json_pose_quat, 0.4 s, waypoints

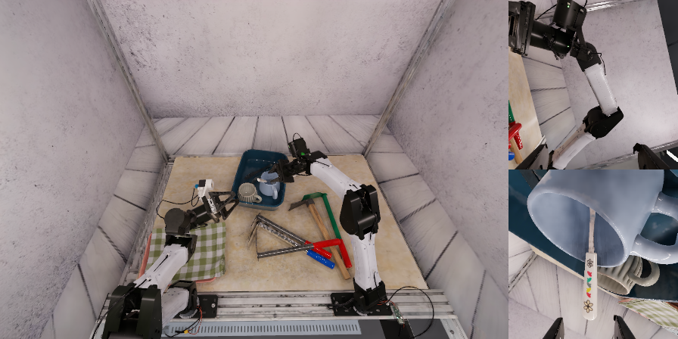R 471 -13 152, 22 67 -71, -87 -19 -45, 36. L 259 138 297, 40 -90 18, -22 10 97, 70. Camera -138 70 896, 66 0 -75, -1 -100 -1
{"right": {"position": [0.471, -0.013, 0.152], "rotation": [0.368, -0.763, 0.520, 0.108], "gripper": 0.036}, "left": {"position": [0.259, 0.138, 0.297], "rotation": [0.736, 0.635, 0.080, 0.219], "gripper": 0.070}}

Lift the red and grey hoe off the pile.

{"right": {"position": [0.405, -0.030, 0.162], "rotation": [0.325, -0.897, 0.297, 0.029], "gripper": 0.049}, "left": {"rotation": [0.734, 0.637, 0.080, 0.222]}}
